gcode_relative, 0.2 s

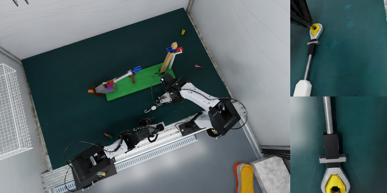R 195 -223 33, 1 3 -100, 100 1 1, 5. L 102 -84 46, 32 -79 -52, -91 -11 -40, 51. Camera 9 12 1093, 23 -8 -97, -34 -94 0

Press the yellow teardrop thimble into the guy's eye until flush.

T1 G91 G1 X0.0 Y0.0 Z0.0 A0.0 B0.0 C0.0 S5.9
T2 G91 G1 X0.0 Y0.0 Z0.0 A0.0 B0.0 C0.0 S51.8
